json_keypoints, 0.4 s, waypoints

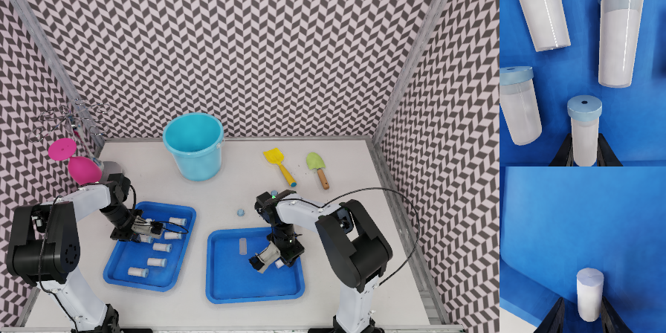R 219 -165 19, -19 -13 -97, 82 52 -23, 35. L 296 307 19, -4 -13 -99, -99 15 2, 22. Camera -124 -63 881, 64 1 -77, 0 -100 -1
{"right": {"points": [241.7, -149.3, 135.9, 196.2, -179.6, 25.6, 241.8, -150.9, 12.8]}, "left": {"points": [299.9, 322.9, 137.4, 274.8, 310.2, 18.8, 316.6, 303.8, 18.2]}}

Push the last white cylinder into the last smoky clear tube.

{"right": {"points": [244.0, -147.0, 134.1, 209.5, -170.1, 20.3, 236.4, -153.2, 13.4]}, "left": {"points": [299.8, 322.9, 136.7, 264.4, 311.7, 18.5, 325.5, 302.4, 17.2]}}
